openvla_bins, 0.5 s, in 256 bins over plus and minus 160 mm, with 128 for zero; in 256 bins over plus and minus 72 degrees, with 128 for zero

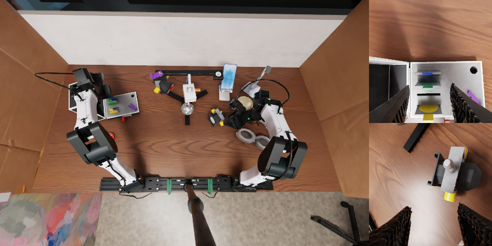R 231 -14 837, -62 17 76, 62 -49 61, 53. L -423 -160 852, -12 -18 98, 98 -18 9, 48. Camera 902, 2 -33 -94

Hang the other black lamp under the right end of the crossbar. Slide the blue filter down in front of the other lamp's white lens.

147 141 172 108 118 150 152 128 126 132 128 128 128 136
